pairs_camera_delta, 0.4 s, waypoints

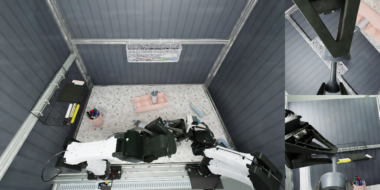R 117 144 591, -87 -39 -30, 7 -70 71, 31. L 72 117 559, 34 -44 83, -66 53 54, 18. Camera 900, 0 -64 -77

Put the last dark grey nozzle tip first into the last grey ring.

R: position x=+0 y=+1 z=+0 rotation rx=+0.1 ry=-0.2 rz=+0.0 grip=-11 | L: position x=+19 y=+15 z=+13 rotation rx=-0.2 ry=-0.6 rz=+0.9 grip=-12
